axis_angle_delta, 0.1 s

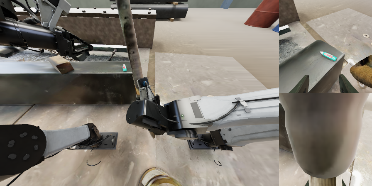R 170 61 290, 87 29 -41, 34 -94 5, 26. L 279 273 471, 63 -64 -44, -70 -71 2, 49. Camera -47 69 602, 60 0 -80, 0 -100 0

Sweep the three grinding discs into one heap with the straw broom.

right position: 0.2 1.7 0.9; rotation: 0.42 -0.38 -0.83 8.5; gripper: 0.0
left position: 0.0 -0.2 0.9; rotation: -0.60 -0.75 -0.29 1.5; gripper: 4.8
